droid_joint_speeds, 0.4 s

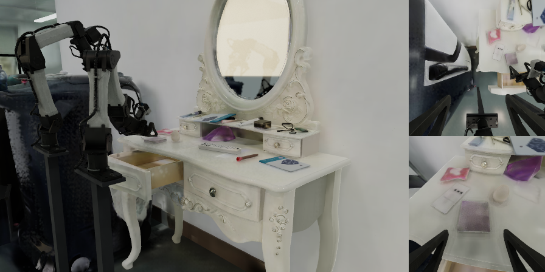R joints 45 103 40 27 28 16, 359 12 49, 84 17 -52, 22 -98 3, 93. L joints 13 77 99 -83 7 10, 277 270 305, 49 -2 -87, 1 -100 3, 91. Camera -459 -1221 346, 68 71 -21, 72 -69 0

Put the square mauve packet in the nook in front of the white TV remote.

[-0.01, 0.21, 0.06, 0.15, 0.02, 0.01, 0.00, -0.01, 0.00, 0.00, 0.00, 0.00, -0.01, 0.02]
